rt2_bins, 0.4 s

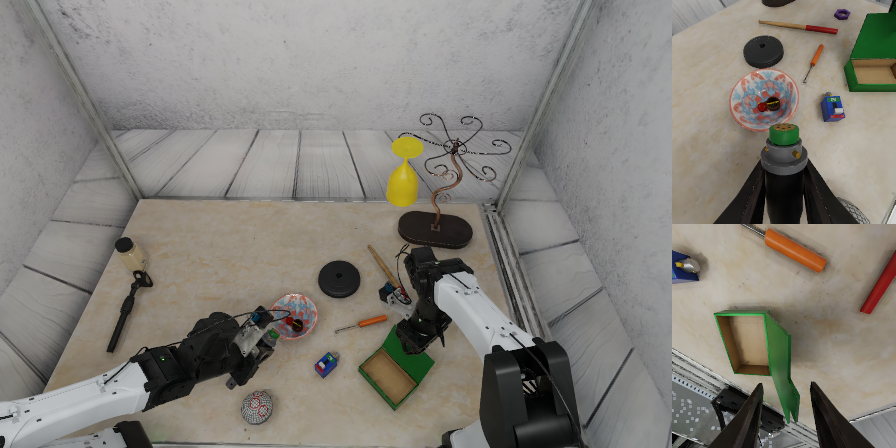R 228 -241 98, -5 8 -100, 66 -74 -9, 49. L 214 87 102, 52 -49 -70, -72 -70 -4, 31. Camera -131 -80 895, 66 2 -75, 2 -100 -1

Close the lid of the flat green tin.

0 111 148 139 128 128 129 124 128 128 128 128 128 128 210
